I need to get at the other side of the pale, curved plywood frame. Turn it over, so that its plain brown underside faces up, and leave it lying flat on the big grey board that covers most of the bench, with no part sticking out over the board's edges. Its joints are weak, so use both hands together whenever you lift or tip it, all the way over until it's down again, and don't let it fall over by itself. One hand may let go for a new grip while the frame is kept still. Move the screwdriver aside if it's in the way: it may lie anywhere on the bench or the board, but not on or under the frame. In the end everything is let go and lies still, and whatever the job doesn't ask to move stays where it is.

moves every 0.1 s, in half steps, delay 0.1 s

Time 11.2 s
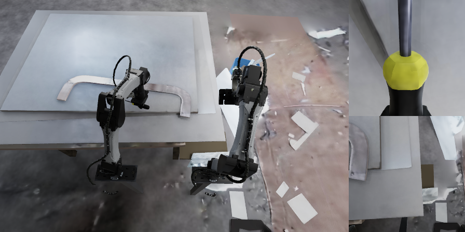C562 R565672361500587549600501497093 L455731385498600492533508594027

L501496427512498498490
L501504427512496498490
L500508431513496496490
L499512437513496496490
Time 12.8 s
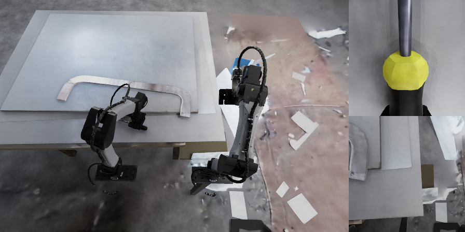C562 R565672361500587549600501497093 L452745359500600498533502595027

L503506494502498500535
L503506494500498500535
L503506494502498500529
L501506494
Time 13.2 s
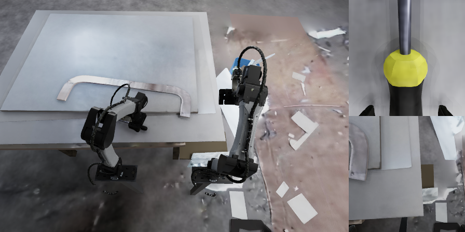C562 R565672361500587549600501497093 L452745359500600498533502595059

L501506494
L501506494
L501506494
R480518515496502501500 L494480497
R461534529490502501500 L488456498
R466534527490502501500 L488456498
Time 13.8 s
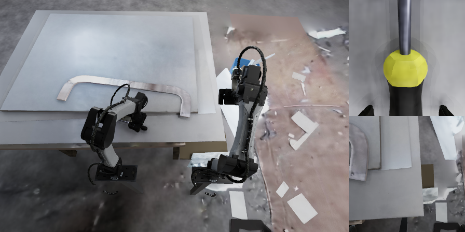C562 R563672362500587548600501498093 L452745359500600497532503595060

R467542534488508500500 L470444512504502501500
R466546535488512500500 L449442515506504503500
R460546537488510500500 L441444516504506503500
R460548537488510500500 L433446518511518508534
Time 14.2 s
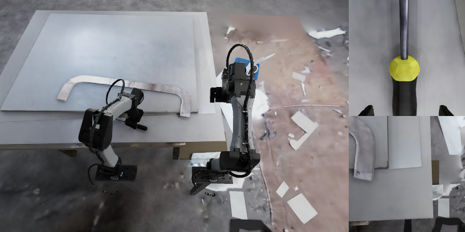C562 R555679367499591542600502499093 L447738361500600498531502595060

R469544534488512498500 L428450520516530513534
R476534527492510499500 L435460517518532513519
R478534523492510499500 L430462524520534515500
R478534523492510499500 L425464529522536515500
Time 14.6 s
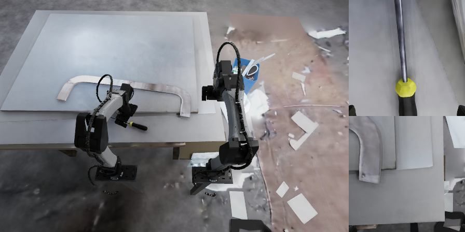C562 R549685372499593536600502497093 L437732364498600503540498592093

R474536523490508499500 L420466533522536515500
R474538523488508498500 L417466540524536516500
R477536521490508499500 L417466544526536516500
R479530521492508499500 L414466548528536516500
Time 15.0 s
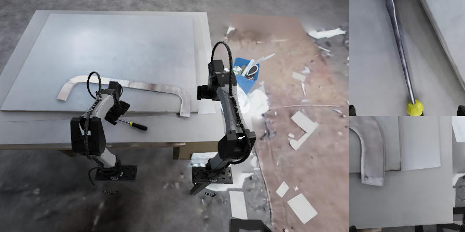C562 R545691375499595531600502495093 L425730367495599510552494585093

R485518516496506499500 L437468543526530514500
R485518516494506499500 L438466548526530514500
R483518518494504499500 L434466551528532514500
R479522521494504499500 L421464557530532515500
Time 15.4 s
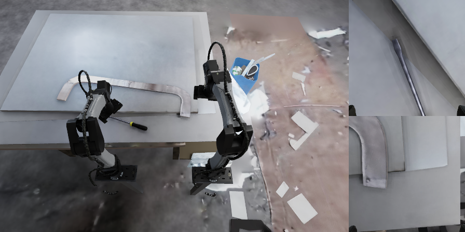C562 R541695377500596527600502493093 L414728370492598516563492577093

R484516516496504497500 L438468549527526512500
R485516516496504497500 L440470552527528512500
R485514518496504497500 L437472555525530512500
R481520521494504499500 L423474559527532512500
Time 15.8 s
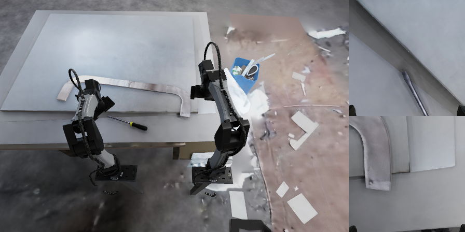C562 R538699379500597523600502492093 L403726374490596525571489570093

R485516516494504499500 L438478553523526509500
R486518514494504499500 L440480554523528511500
R484516514494504499500 L437480555525530512500
R480520515494504499500 L422478561527532512500
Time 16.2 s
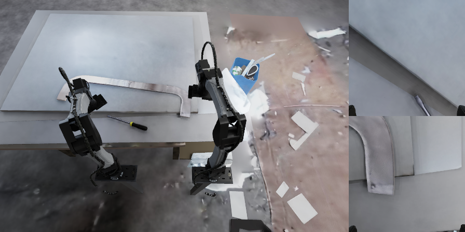C562 R536702381500598520600502491093 L392725379491594532578487561093

R484516512494504499500 L434480553525526512500
R484518510494504499500 L435478555527528512500
R484518512494504499500 L435478557526530514500
R480522513492504499500 L422476563528532514500
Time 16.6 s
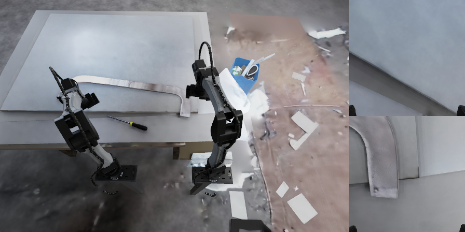C562 R533706383500599517599502490093 L381725383492592538584485552093

R484520510494502499500 L434478553526526514500
R484520510492502499500 L436478553526528514500
R484520510492504501500 L435478555526530514500
R480526511490504501500 L418478563530532515500
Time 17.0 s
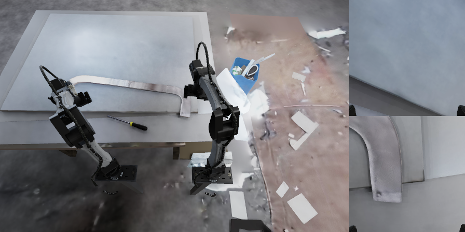C562 R531709385500599514599501489093 L370725388494589545589485542093

R483522504490502501500 L434480551526526514500
R483524504490502501500 L438482549526528514500
R483522506490502501500 L438480553528532514500
R479528507488504500500 L422480561530536517500
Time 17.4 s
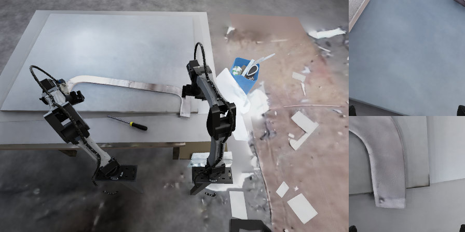C562 R529713388501599511599501488093 L359725392496585552594485532093

R484524502488502500500 L439482546526528514500
R482526499488502500500 L441486544526530514500
R482526501488502500500 L440486548528534514500
R481528503486504500500 L433484555530536517500
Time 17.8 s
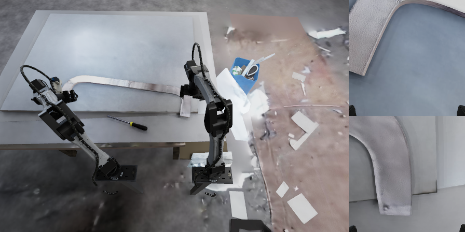C562 R527717390500600508599501487093 L348725398499580560597487519093

R482534499484504500500 L435494543526534514500
R484532496484504500500 L453496533525532512500
R487526492486502500500 L465494533523532509500
R487520492488502500500 L475492531521528509500
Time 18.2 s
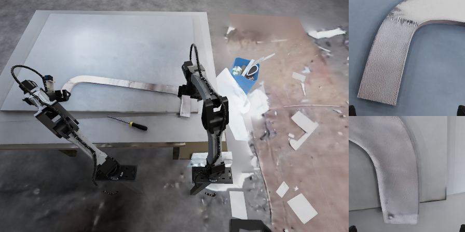C562 R524722392500600504599500486093 L336727403503574567599492505093

R489514492490502501500 L484490528519524507500
R491514493488502500500 L489492523517520507500
R491514491488502500500 L489492521515518506500
R491516491488502500500 L487494520515516506500
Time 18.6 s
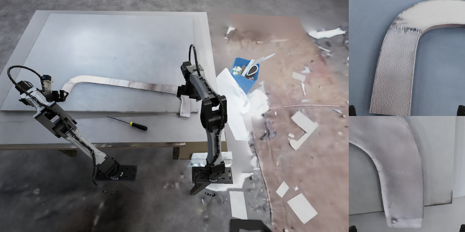C562 R523724393500600502599501485093 L332727405507571570600494496093

R494516487488502498500 L487494518516516504500
R494514489488500498500 L487496516516516504500
R494514489490500499500 L487496516516516504500
R494510489490500499500 L494494515514512502500
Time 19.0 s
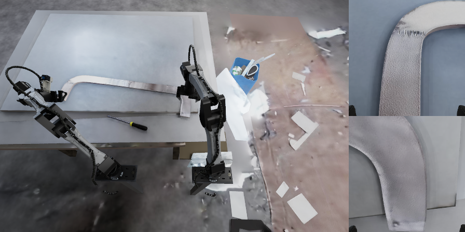C562 R522725393500600500599500485093 L330728406509569572599497491093

R496508487490500499500 L500492514512510502500
R496506487492500499500 L504490513510508501500
R496506485492500499500 L502488512510506501500
R498506486492500499500 L500488514510506501500
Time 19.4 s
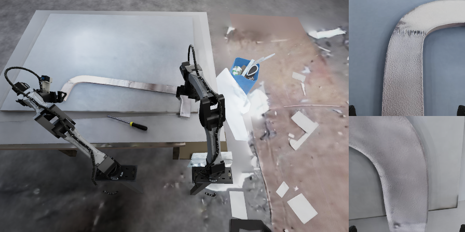C562 R522726394499600500599500485093 L329728406511568572599497488093

R498506486492500499500 L500488514510504501500
R498506486492500499500 L500490514510504501500
R498506486492500499500 L502492514510504501500
R498506486492500499500 L502492514510504501500
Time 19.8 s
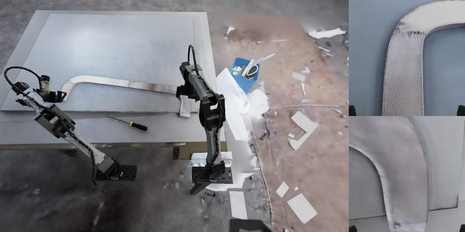C562 R522726394499600500599500485093 L329728406511568572599497488093

R498506486492500499500 L500492514510504501500
R499506490494502499500 L500492512510504501500
R499504494 L500492514510504501500
L502492514510504501500
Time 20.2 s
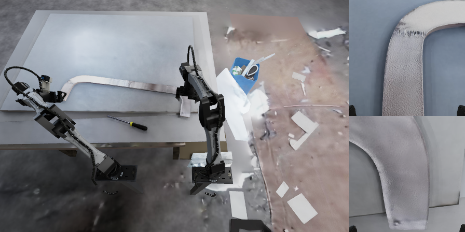C562 R522726392500600497599500485093 L329728406511568572599497488093

L500492514510504501500
L500492512510504501500
L500492514510504501500
L502492514510504501500
L500492514510504501500
L502492514510504501500
L500492514510504501500
L500492514510504501500
L500492514510504501500
L500492514510504501500
L500492514510504501500
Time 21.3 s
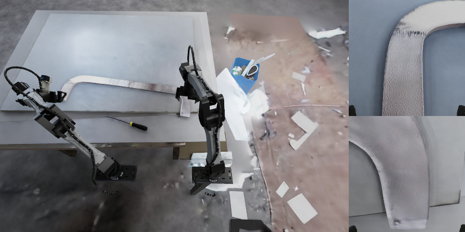C562 R522726392500600496599500484093 L329728406511568573599497488093

L500494512508504501500
L501496510506504501500
L501500506
L499500504
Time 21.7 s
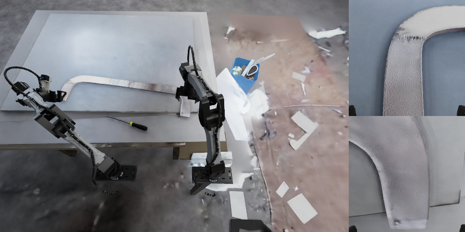C562 R522726392500600496599500484093 L329727408512566574599497486093

L499496504
L499496504
L497496504
R501518506496500501500 L499514520
R500534514492500501500 L501532535
R500550516488500502500 L500546540
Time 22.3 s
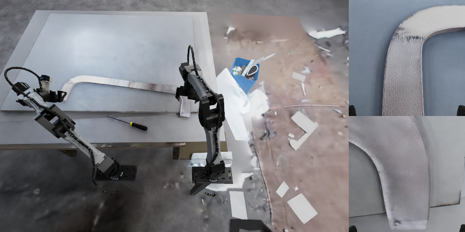C562 R521727392500600496599500484093 L329728408512566575599497486093

R500556512488500502500 L504554541
R501550504490500502500 L505546535
R503542505 L500538530
R505538509 L495532521
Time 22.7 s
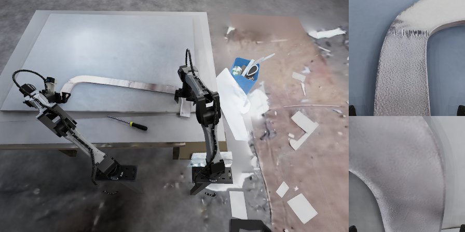C562 R520736394500599489599498484093 L330737412514565574599497484093

R505540509 L496538516
R508534503 L499534510
R508536501 L503538507
R510534501 L505536505
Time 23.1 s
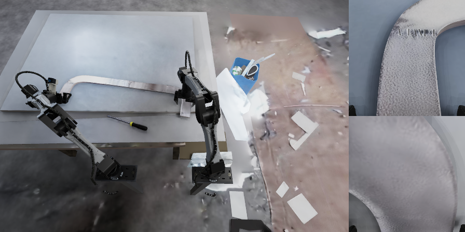C562 R520740395499599490599499484093 L328740414512564576599499485093

R510532499 L505536505
R508530497 L508536501494498497500
R509530495 L508536501494498497500
R509530495 L508536499492498497500
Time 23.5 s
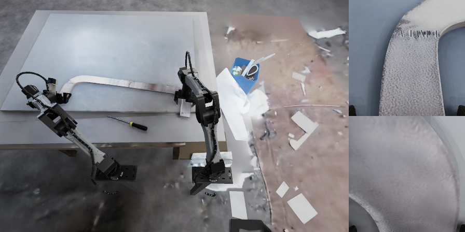C562 R520740395498599490599500483093 L328740415512563577599500485093

R511530496 L508536499492498497500
R511530496498498500460 L508536499492498497460
R511530496496498497460 L510536499492498497460
R510524498498498500460 L508536499492496497460
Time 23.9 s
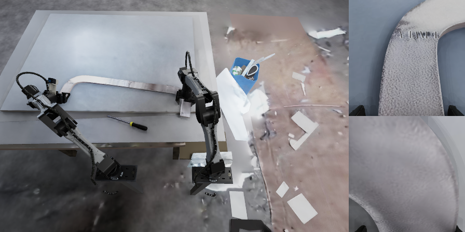C562 R520740395498600490599500484067 L328740415512562577599500484065

R510524498498500500460 L508536497490496497460
R509524495496500499460 L509536495490496497460
R509524493496500499460 L509536495490496497460
R509524493 L509536495490498497460
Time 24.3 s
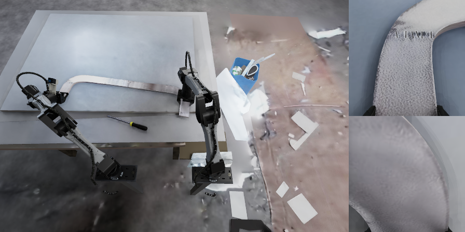C562 R520740395498600490599500484060 L328740415512562578599500484053

R509514495 L509522495490498497490
R509506495 L509508495490496497490
R509506495 L509510495490496497490
R509506495 L509510495490496497490
R509506495 L508510497490498497490
R509506495 L509510495490498497490
R509506495 L509510495490496497490
R508506497 L509510495490496497490
R508506497 L509510495490496497490
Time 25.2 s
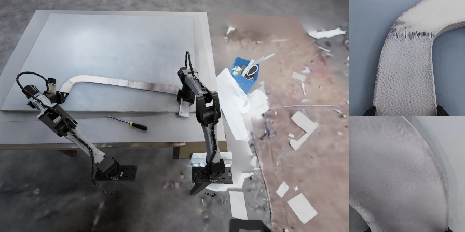C562 R520740395498600490599500484060 L328740415512562577599500484053

R508506497 L509510495490496497490
R508506497 L509510495490496497490
R508506497 L509510495490496497490
R509506495 L509510495490496497490
R508506497 L509510495490496497490
R507506497 L509510495490496497490
R508506497 L509510495492498497490
R508506497 L507508497492498497490
R508506497 L508508497492498497490
R508506497 L508508497492498497490
R507506497 L507508497494498497490
R507506497 L507508497494498497490
R514490502498496500490 L512492486494496497490
R519474507 L518478476495494495490
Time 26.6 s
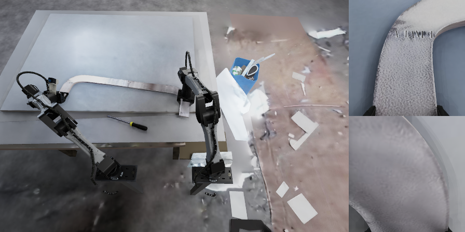C562 R520740395498600490599500484060 L328740415512563577599501485053

R537462508498492500490 L535468457495490495490
R551450508500490498490 L547458442497488495490
R560450505502488498490 L558458436499488496490
R561454509506490499490 L560458438503488496490
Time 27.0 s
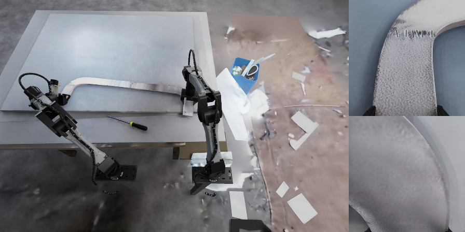C562 R526738395498599485599500488059 L334739409509567574599500488053

R553456512510492499490 L552460451507490497490
R553458514512492500490 L555464456509490495490
R555458512514492500490 L557464456511490496490
R553458512514492500490 L556466460513490496490
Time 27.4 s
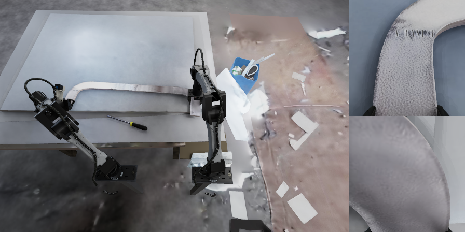C562 R536738394499598482600500493059 L343738398505569572600500493053

R555458512516492498490 L559466458513490496490
R554456516516492498490 L561468458513490496490
R544458517518494499490 L551470467513492494490
R540462520518494499490 L547474469513492496490
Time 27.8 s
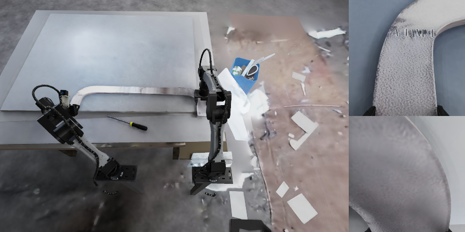C562 R546738394499598481600500498059 L353738389501569572600501498053

R535470523518494499490 L543480470513492494490
R525480524518496499490 L531494478513494494490
R511492522516498498490 L518504490511496496490
R501502520516500498490 L506512503511498496490
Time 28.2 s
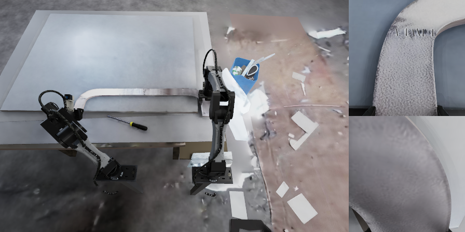C562 R552739395500598482600501502059 L359739383498569573600501501053

R499510518514502498490 L503520505509498495490
R497506518512502498490 L503516505509498495490
R497502518510502498490 L503514505507498495490
R497500518510502498490 L504510503505500495490
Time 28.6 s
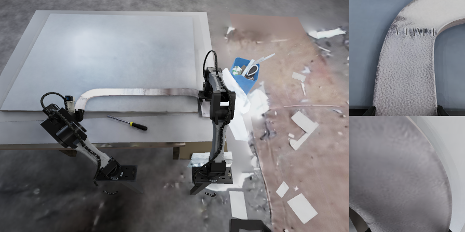C562 R552740395499599484600501502059 L359741384498567574600501502053

R498500516508502497490 L504510503505500495490
R498500514508502497490 L504510503505500495540
R498498514508502497490 L504510503505500495540
R498498514508502497490 L504508503505500495535
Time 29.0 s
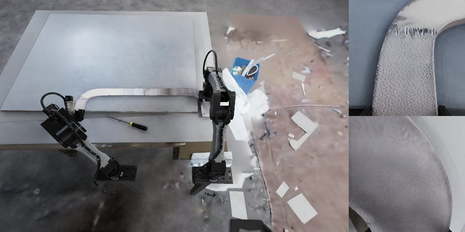C562 R552740395499599485600501502059 L359741383498567574600500503074

R498498514508502497490 L503504505507502497500
R498498514508502497490 L505502507506502499500
R498498514508502497490 L505502507506504499500
R498500514508502497490 L505502507506504499500
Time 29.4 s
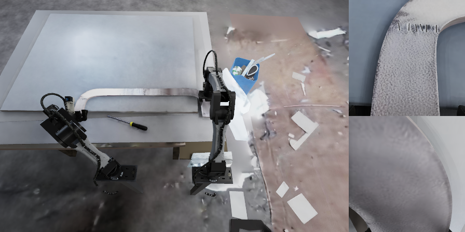C562 R552740395499599485600501502059 L359742383498567574600499504092

R498498514508502497490 L503494507496504499500
R498498514508502497490 L505488507486504500500
R498498514508502497490 L503478507474504500500
R498498514508502497490 L497466510465504503500
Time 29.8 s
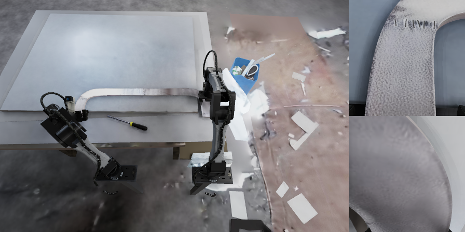C562 R552740395499599485600501502059 L360742383500571571600496504093

R498498514508502497490 L493462505459504504500
R498498514508502497490 L492466499455502503500
R498498514508502497490 L497480492449502501500
R498498514508502497490 L502488488445502500500
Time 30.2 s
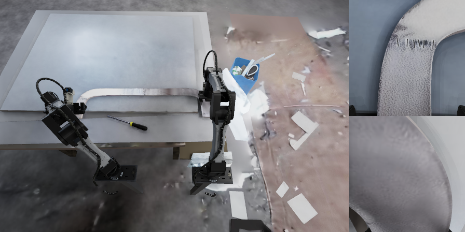C562 R552740395499599485600501502059 L359735387499582557600498504093

R498498514508502497490 L502490488443502500500
R498498514508502497490 L502488488445502500500
R498498514508502497490 L500490484460500500500
R498498514508502497490 L501494480464500499500
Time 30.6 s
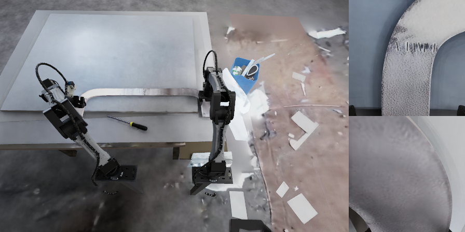C562 R552741395499599485600501502059 L359732389499594535600500502093

R498498514508502497490 L501494482466498497500
R498498514508502497490 L494488497468498499500
R498498514507502497490 L498488498478500499500
R498498514507502497490 L501488494476500498500
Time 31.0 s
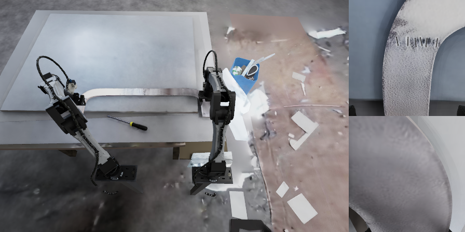C562 R552741395499599485600501502059 L359731389500598519600500502093

R498498514507502497490 L501488492474498498500
R498498514508502497490 L496490497480498499500
R498498514507502497490 L501494494486498500500
R498498514507502497490 L504498486490498499500
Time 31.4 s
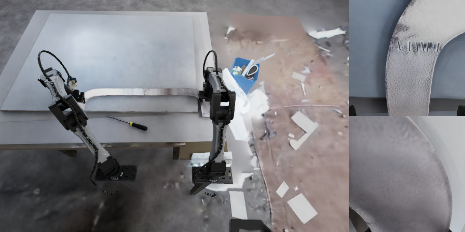C562 R552741395499599485600501502059 L359730390500600509600500502093

R498498514507502497490 L497494492
R498498514507502497490 L492494501
R500498514507502497490 L491494505
R500498512507504497490 L491496505
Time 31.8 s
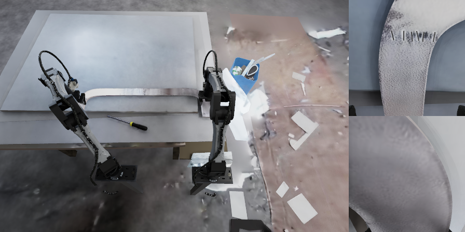C562 R552741395499599485600501502059 L360730388501600505600499503093

R502498512507504497490 L493496505
R502498512507504497490 L493496505
R502498512507504497490 L491496505
R502498512507504497490 L493496505
R502498512507504497490 L493496505
R502498512506504499490 L491496505
R502498512506504499490 L493496505
R502498512507504497490 L493496505
R500498512507502497490 L491496505
R500498512506502499490 L491496505
R502498512506504499490 L493496505
R502498512506504499490 L493496505
R500498512507504497490 L493496505
R500498512506502499490 L491496505
R500498512506502499490 L493496505
R502498512506504499490 L493496505
R500498512507504497490 L493496505
R500498512506504499490 L493496505
R500498512506504499490 L493496505
R502498512506504499490 L493496505
R500498512506504499490 L493498503
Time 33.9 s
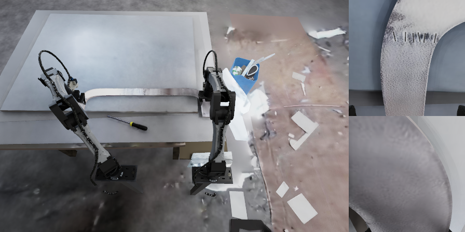C562 R552741395499599485600501502059 L360730389500600505600500503093

R500498512506502499490
R500498512506502499490
R500498512506504499490
R500498512506504499490 L498518512
R500498512506504499490 L498536526
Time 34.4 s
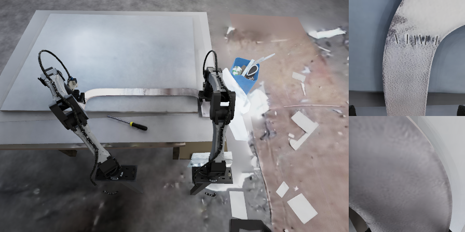C562 R552741395499599485600501502059 L359730389500600506600500503093

R500498512506504499490 L498548530502502500500
R500498512506504499490 L500552530
R500498512506504499490 L501532522
R500498512506504499490 L500530516
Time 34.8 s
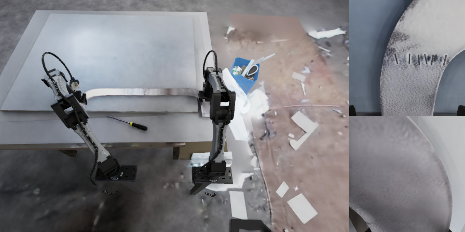C562 R552741395499599485600501502059 L359736392500600505600500502093

R502498512506504499490 L503536508
R502498512506504499490 L503536507
R500498512506504499490 L505536505
R500498512506502499490 L503532505
